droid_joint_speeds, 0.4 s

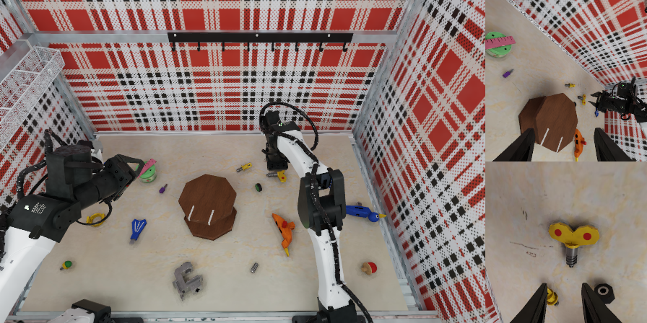R joints 15 135 124 -63 8 102, 511 -192 87, 30 -6 -95, -95 -5 -30, 35. L joints -15 60 69 -41 6 -53, 309 204 318, 79 -32 -52, 19 -67 72, 55. Camera -124 -61 876, 64 -1 -77, -1 -100 1

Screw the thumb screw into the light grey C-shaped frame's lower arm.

[0.01, 0.00, -0.01, 0.01, 0.00, 0.00, 0.63, 0.00, 0.00, 0.00, 0.00, 0.00, 0.00, 0.39]
